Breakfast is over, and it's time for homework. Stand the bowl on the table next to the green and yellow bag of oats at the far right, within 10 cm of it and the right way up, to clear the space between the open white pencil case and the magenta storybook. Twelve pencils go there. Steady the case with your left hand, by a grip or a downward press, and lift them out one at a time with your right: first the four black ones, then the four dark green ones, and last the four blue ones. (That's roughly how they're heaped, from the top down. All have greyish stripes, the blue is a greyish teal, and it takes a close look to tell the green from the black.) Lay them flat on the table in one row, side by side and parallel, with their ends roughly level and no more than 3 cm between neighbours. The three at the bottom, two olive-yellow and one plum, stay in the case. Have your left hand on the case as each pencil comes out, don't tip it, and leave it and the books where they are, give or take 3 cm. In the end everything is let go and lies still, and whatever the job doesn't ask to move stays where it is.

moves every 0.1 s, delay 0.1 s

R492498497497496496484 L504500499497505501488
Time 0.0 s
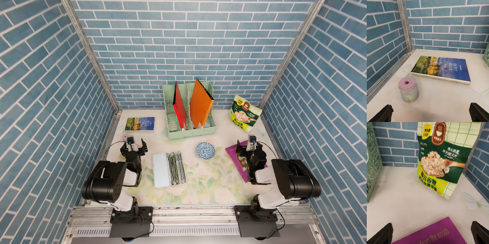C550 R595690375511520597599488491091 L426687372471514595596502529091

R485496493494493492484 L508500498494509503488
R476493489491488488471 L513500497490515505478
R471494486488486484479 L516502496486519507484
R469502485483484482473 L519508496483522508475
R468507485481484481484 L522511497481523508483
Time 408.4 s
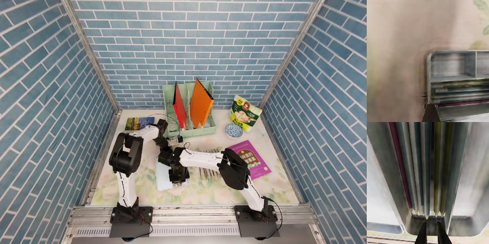C550 R494712319499598482598505518012 L483711363542590492521482404000

L496506499500500503500
L496506499500500503500
R498499500 L496506499500500503500
R498500500 L496506499500500503500
R498499500 L496506499500500503500
R498499500 L496506499500500503500
R498499500 L496506499500500503500
R498499500 L496506499500500503500
L496506499500500503500
L496506499500500503500
L496506499500500503500
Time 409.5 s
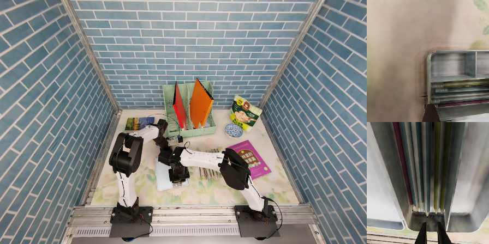C550 R493711319498598482598505518012 L483711363542590492521482404000

L496506499500500503500
R497502499498501501500 L496506499500500503500
R495503497497502502500 L496506499500500503500
R495503497497502502500 L496506499500500503500
R495507496497502501500 L496506499500500503500
R495510497497502501500 L496506499500500503500
R496510497498502501500 L496506499500500503500
R497512498498501500500 L496506499500500503500
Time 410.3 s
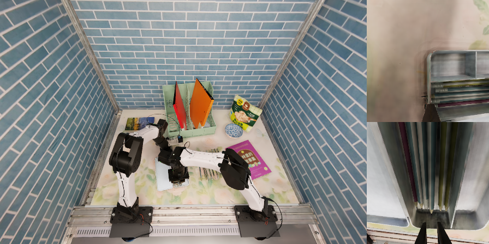C550 R492711318495598479599508515012 L483711363542590492521482404000

R499515498 L496506499500500503500
R500515499 L496506499500500503500
R501515499 L496506499500500503500
R502515498498500497500 L496506499500500503500
R502515498498500497500 L496506499500500503500
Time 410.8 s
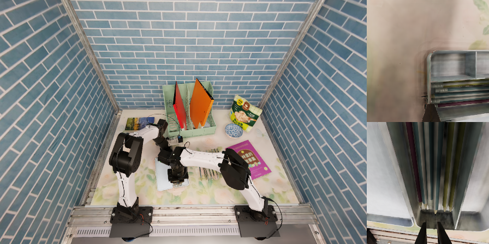C550 R491711318494598479598509515012 L483711363542590492521482404000

R502515498498500497500 L496506499500500503500
R502515498498500497500 L496506499500500503500
R502513498498500497500 L496506499500500503500
R501509499 L496506499500500503500
R500503500 L496506499500500503500
L496506499500500503500
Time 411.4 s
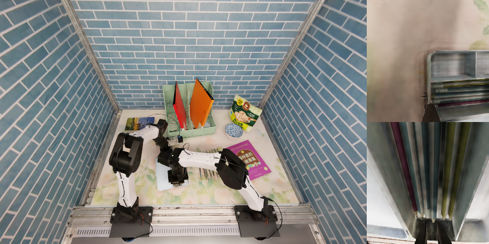C550 R492715317497597477599506515012 L483711363542590492521482404000

L496506499500500503500
L496506499500500503500
L496506499500500503500
R499501501 L496506499500500503500
R499503501 L496506499500500503500
R499505501 L496506499500500503500
R499507501 L496506499500500503500
R500506501 L496506499500500503500
R501505500 L496506499500500503500
R501504500 L496506499500500503500
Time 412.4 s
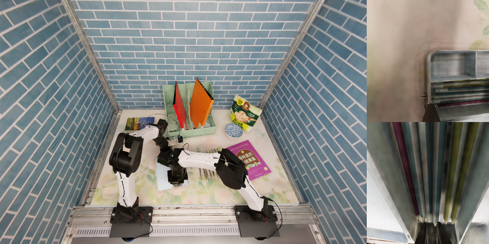C550 R491716317497597477599507515013 L483711364542590492521482404000

R501504500 L496506499500500503500
R501504500 L496506499500500503500
R501504500 L496506499500500503500
R501504500 L496506499500500503500
R501504500 L496506499500500503500
R501503500 L496506499500500503500
R501503500 L496506499500500503500
R501503500 L496506499500500503500
R502503500 L496506499500500503500
R502502500 L496506499500500503500
R502502500 L496506499500500503500
L496506499500500503500
L496506499500500503500
L496506499500500503500
R502499500501500499494 L496506499500500503500
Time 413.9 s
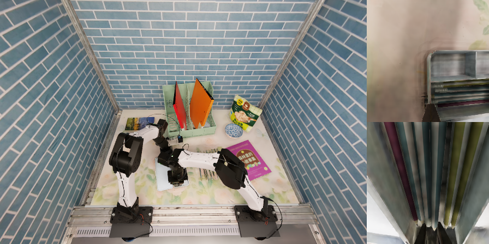C550 R491716317497597477599507515013 L483711363542590492521482404000

R502499500501500499494 L496506499500500503500
R502499500501500499491 L496506499500500503500
R501499499501500499494 L496506499500500503500
R501499499500500499495 L496506499500500503500
R501499499500500499495 L496506499500500504500
